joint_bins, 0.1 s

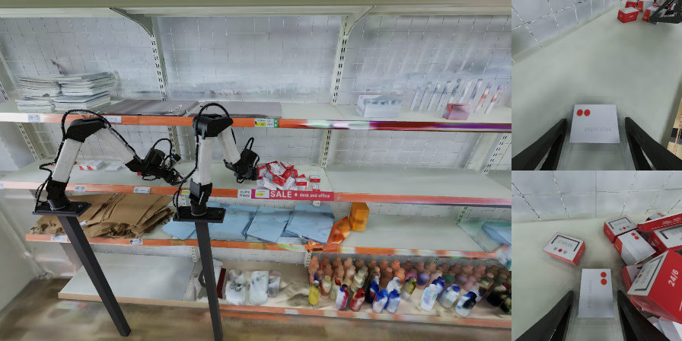R joints -39 104 31 30 -24 -22, 337 -493 20, 78 -10 -62, -11 -99 2, 58. L joints -59 123 60 28 -8 -5, 289 -126 20, 53 -62 -58, -76 -65 0, 76. Camera -758 -599 666, 87 6 -49, 7 -100 0

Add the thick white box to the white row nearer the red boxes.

128 128 128 128 128 128 41 128 128 128 128 128 128 94
